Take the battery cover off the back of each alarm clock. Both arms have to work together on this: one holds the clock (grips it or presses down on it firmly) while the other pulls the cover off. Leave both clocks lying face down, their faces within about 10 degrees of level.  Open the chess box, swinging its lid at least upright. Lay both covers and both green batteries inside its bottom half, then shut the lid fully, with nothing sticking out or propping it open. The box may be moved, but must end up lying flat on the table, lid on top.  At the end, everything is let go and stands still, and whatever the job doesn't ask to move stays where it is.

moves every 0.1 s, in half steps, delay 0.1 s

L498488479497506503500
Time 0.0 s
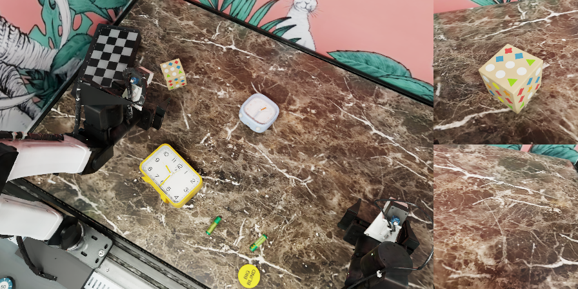C571 R591671272554540574584480450096 L456671347538545581587512452095

L498476459493512507500
L498474425485532519500
L498482402476552527500
L498512385465568539500
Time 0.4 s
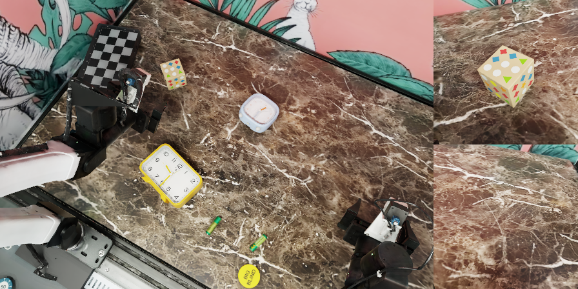C571 R591671272554540574584480450096 L456665342542548577583514446095

L496536378454576547500
L499542378451582550500
L499538373450586549500
L495534366451586547500
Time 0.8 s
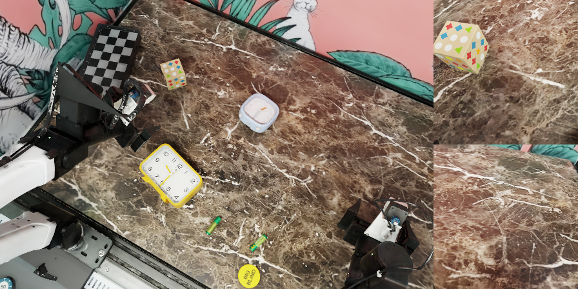C571 R591671272554540574584480450096 L455667326551571548554517417095

L493532361451586544500
L490534361455578540500
L486534363458570534500
L488530381469552523500
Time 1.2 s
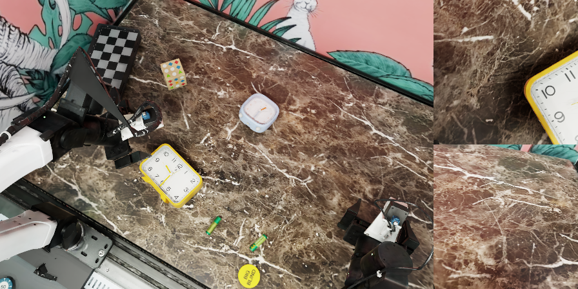C571 R591671272554540574584480450096 L454670313546587518522508403095

L491524407478536514500
L494512441486520506500
L494508460490512502500
L496500476493506499500
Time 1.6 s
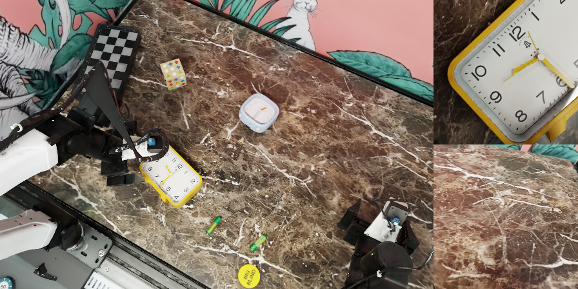C571 R591671272554540574584480450096 L453674301540592501504500400095

L498498482494504497500
L500496480494504497500
L500498480494504497500
L501496484494504497500
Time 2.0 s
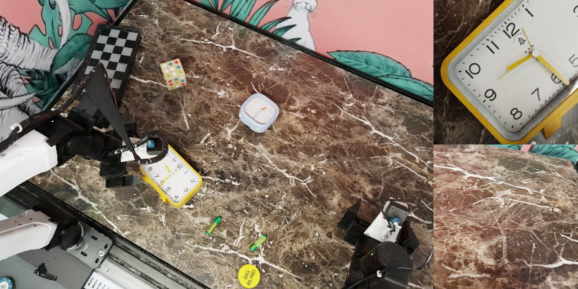C571 R591671272554540574584480450096 L452674300540592501503499400095

L500498489
L501500493
hold
hold
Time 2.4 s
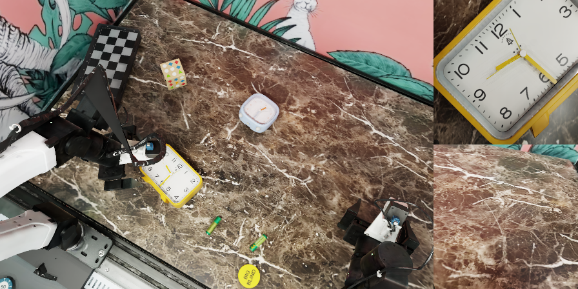C571 R591671272554540574584480450096 L453674298541591498502497400095

hold
hold
L508522500
L518544498501504501500
L517554500
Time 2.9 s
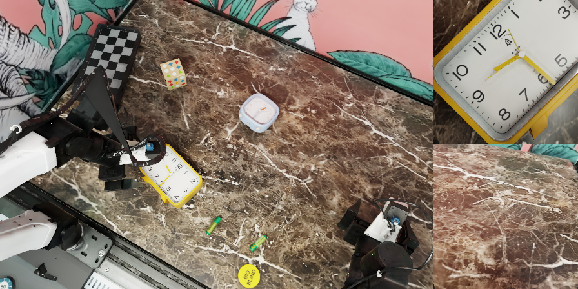C571 R591671272554540574584480450096 L453675298541591497501497400095

L514552508
L509532520507496499500
L509522520507496499500
L507510518507496499500
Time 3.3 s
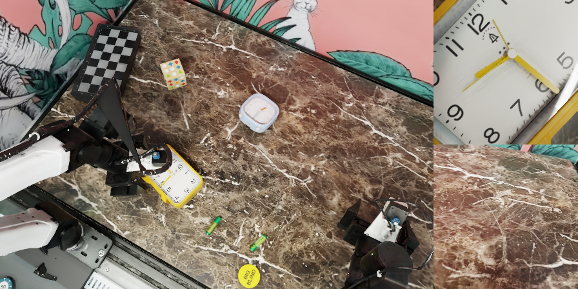C571 R591671272554540574584480450096 L454682296540591495498495400095

L504508516504496499500
L502506510
L500506508
L500506506
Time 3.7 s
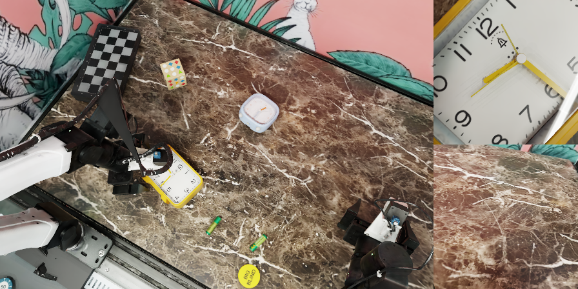C571 R591671272554540574584480450096 L455683297541591496498497400095

L500504506
L501504504
L500502503
hold
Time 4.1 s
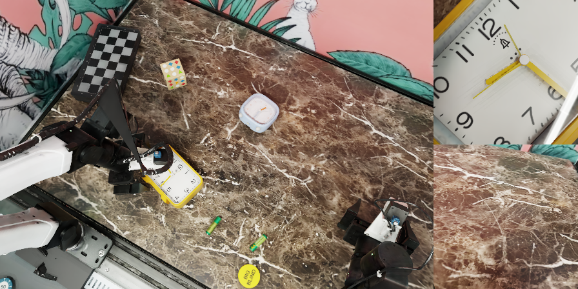C571 R591671272554540574584480450096 L455683298542591497499497400095

L497502503
hold
hold
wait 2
L506504500
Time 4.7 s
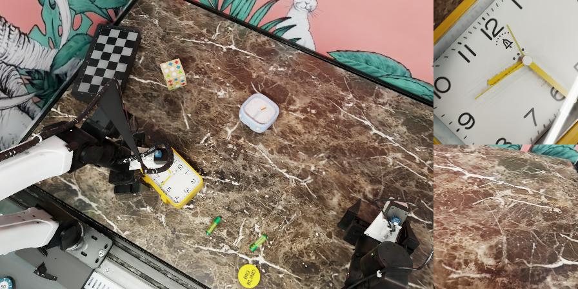C571 R591671272554540574584480450096 L455684298542591497500497400095

L514508500
L530508510501504501500
L543504519501506501500
L560496533503510500500
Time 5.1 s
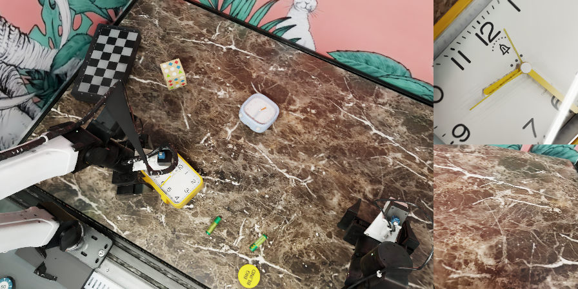C571 R591671272554540574584480450096 L457686297540592495498496400095

L575486546506514494500
L585482550507516493500
L587484552507518493500
L588484547506518494500
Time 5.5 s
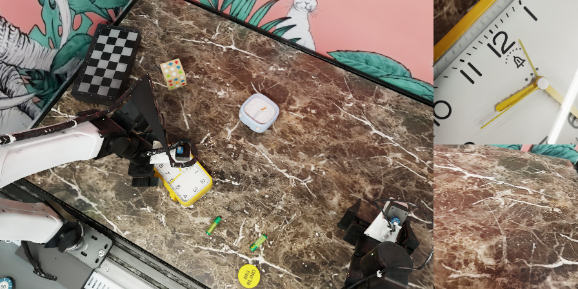C571 R591671272554540574584480450096 L468686303538592492490495401095

L584486543504518493500
L574486533503518494500
L562488525503518494500
L543488514501514496500
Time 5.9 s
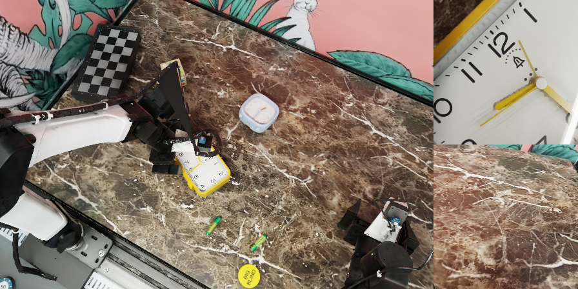C571 R591671272554540574584480450096 L479686309538592490483497402095

L524490504500508497500
L501476501499506496500
L489462503
L492428503499504496500
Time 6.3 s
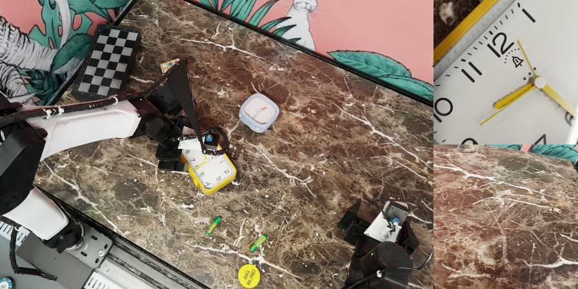C571 R591671272554540574584480450096 L481686310538592490481497402095

L499394501499504496500
L507402501501504493500
L503434497500504494500
L494472486496504499500
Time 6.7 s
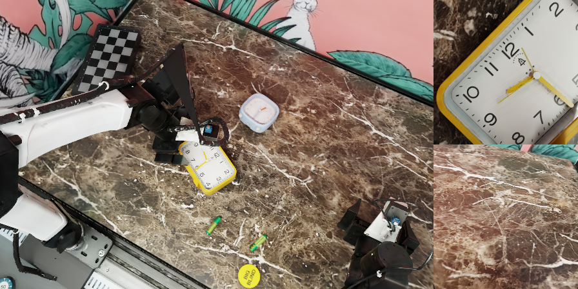C571 R591671272554540574584480450096 L481674312540592492480500402095

L496486487494504500500
L501486493
L504484496499504496500
L506484497500504494500
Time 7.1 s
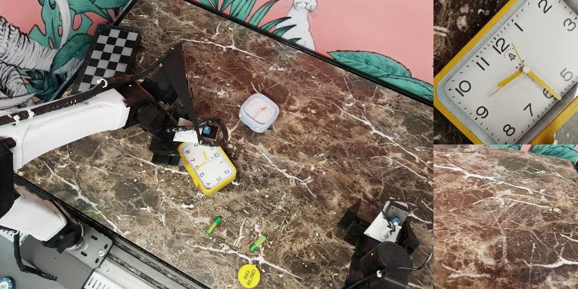C571 R591671272554540574584480450096 L480675310537592489480496402095

L507484501500502494500
L506486503
L504490504
L500494503
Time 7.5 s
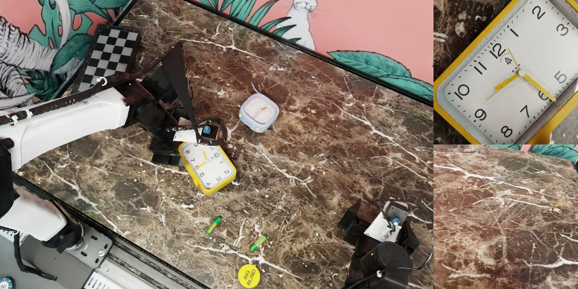C571 R591671272554540574584480450096 L480673310538591488478496402095

hold
hold
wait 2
L489492523
L476482547
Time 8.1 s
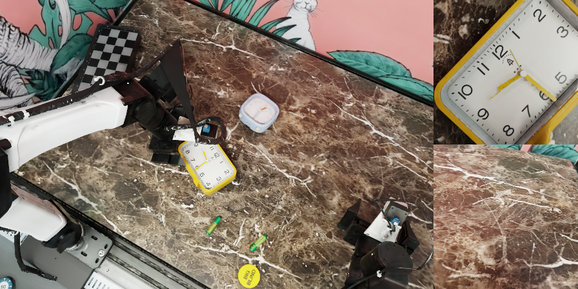C571 R591671272554540574584480450096 L480672310539591488478497402095

L458478588501484499500
L446488612501472499500
L437510615497460500500
L439518614496454499500
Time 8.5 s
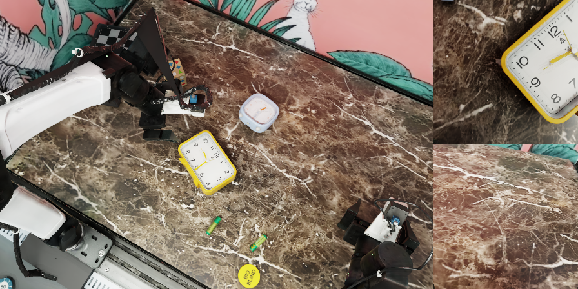C571 R591671272554540574584480450096 L474666326543590497490502400095

L446520612496448496500
L452516618499442493500
L454514623501436493495
L454514623503432491495
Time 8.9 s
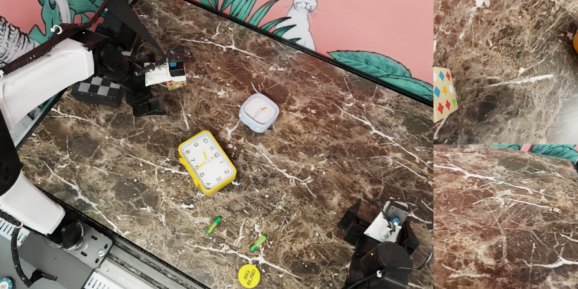C571 R591671272554540574584480450096 L463667344545589509517501402095

L453516628503428491495
L447518631504426493500
L446520635506424494500
L443522635506422494500
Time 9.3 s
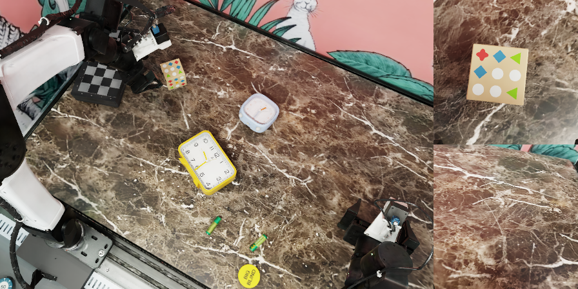C571 R591671272554540574584480450096 L456666361543587525549501413090

L442522636506422494500
L439522639506422494500
L433522642506422494500
L431524642507422496500
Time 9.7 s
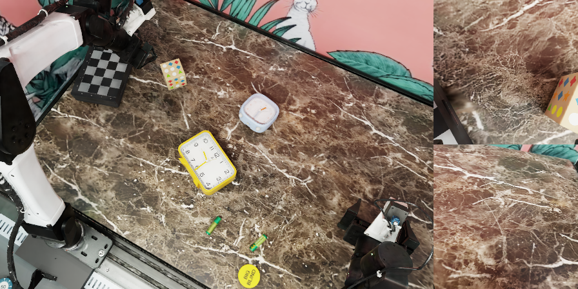C571 R591671272554540574584480450096 L447667383533584543579500439090

L426528644506426497500
L424532644504430496500
L426536635503440497500
L425544619499448499500
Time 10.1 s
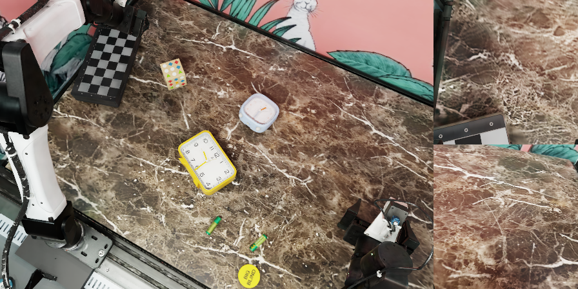C571 R591671272554540574584480450096 L437667407521580556594499466090

L440550587494464500500
L452556560492478503500
L471556524489486506500
L483550506489490506500
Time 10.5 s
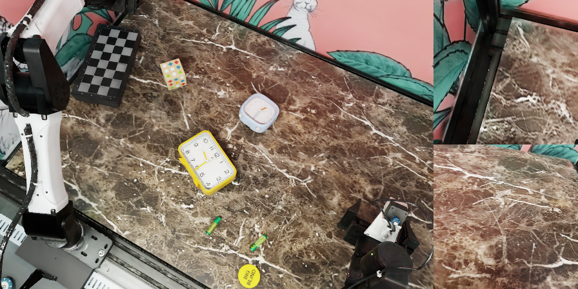C571 R591671272554540574584480450096 L430669420516579559597497478090

L491546497492492506500
L493540501494492506500
L493538504496494504500
L493536504496494504500
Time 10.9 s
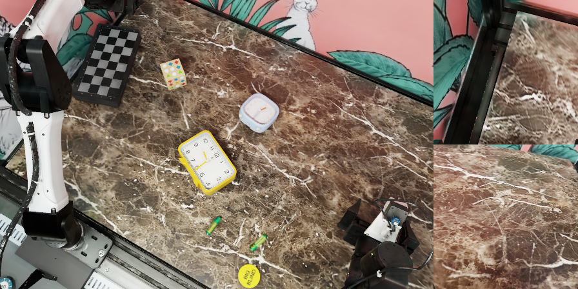C571 R591671272554540574584480450096 L430670419515581557598497479090

L496534504496494504500
L496524504
L499508504
L499494504
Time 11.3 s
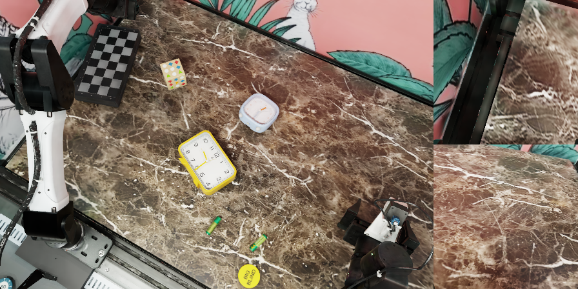C571 R591671272554540574584480450096 L428676419512583555598498481090

L501488504
L501492504
L503492503
L501494501
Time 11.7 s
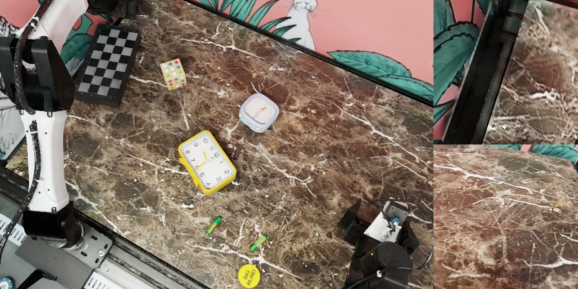C571 R591671272554540574584480450096 L428675419511582555598499482090

hold
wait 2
L501522496
L500544492
L498556490
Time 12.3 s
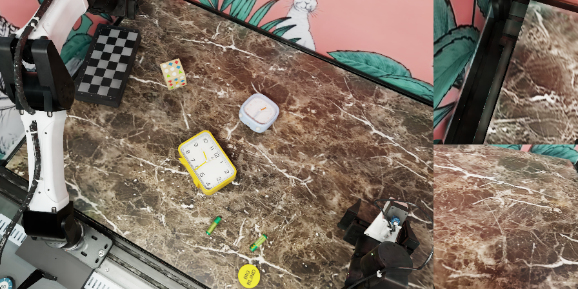C571 R591671272554540574584480450096 L428677419511582555598499482090

L499540496
L502506510510500498500
L502494513511502500500
L500492508508502500500
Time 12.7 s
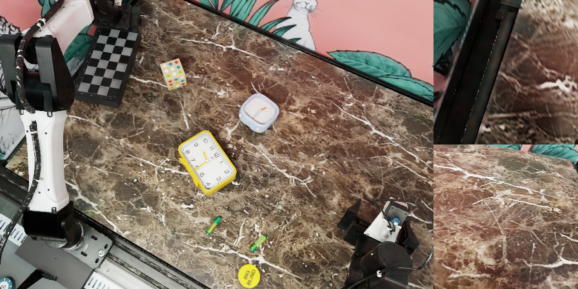C571 R591671272554540574584480450096 L428686417511584554598498482090

L500490506
L501488501
L501490499
L501490499
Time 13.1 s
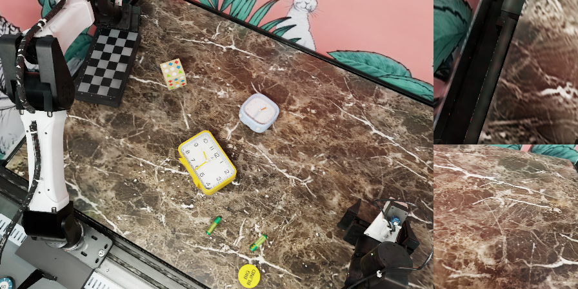C571 R591671272554540574584480450096 L428686418511582556598499482090

L500490497
L501488499
L501488499
L500486497
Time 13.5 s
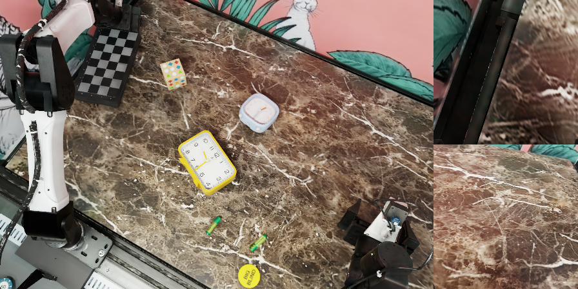C571 R591671272554540574584480450096 L428686418511582556598499482090

L500488497
L500488497
L501490499
L500492500
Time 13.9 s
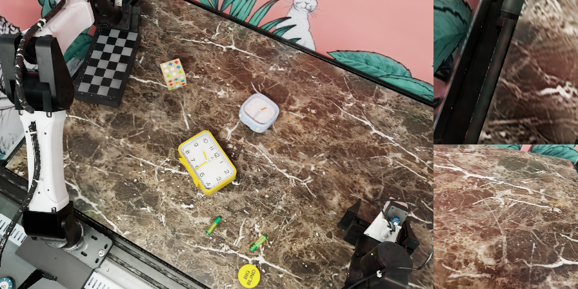C571 R591671272554540574584480450096 L428685418511582556598499482090

hold
hold
hold
hold
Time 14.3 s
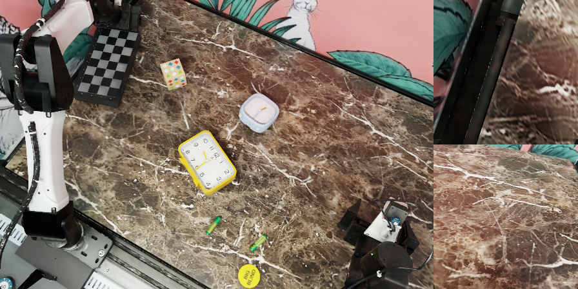C571 R591671272554540574584480450096 L428685418511582556598499482090

hold
L503498503
L503498503
L501498504
L500498503
L500498503
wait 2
L497508494
L497518486
L500518469
L501514456
L502516438497502500500
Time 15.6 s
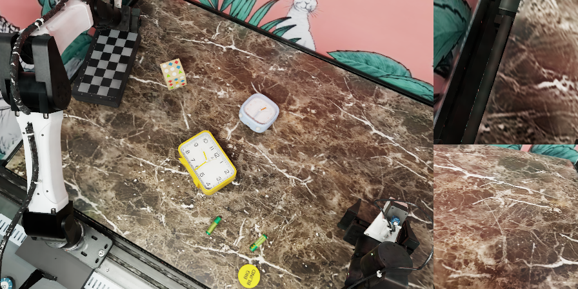C571 R591671272554540574584480450096 L428685415512581558598499481090

L502520426494504500500
L502528412494506500500
L503532402492506500500
L505536398492508500500
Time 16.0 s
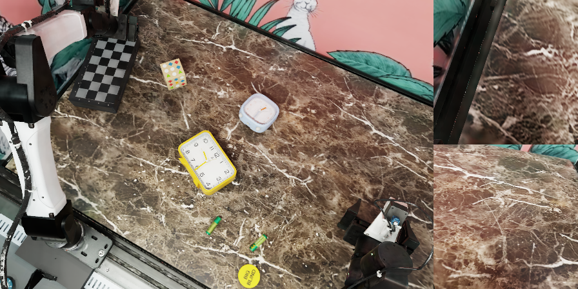C571 R591671272554540574584480450096 L428682404513579560598499479090

L506540397490508502500
L506544397489508503500
L506546394487508502500
L506550391484510502500
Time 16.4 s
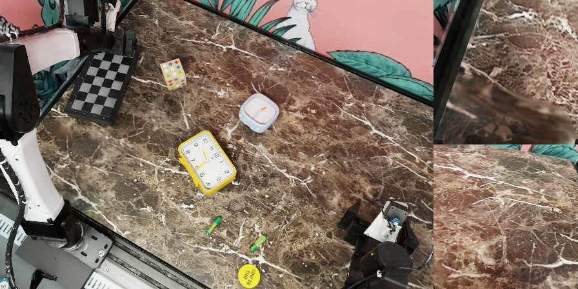C571 R591671272554540574584480450096 L428680392515577561597500476090

L505552390483510503500
L503552397483510503500
L505552401484508502500
L502550409483506500500
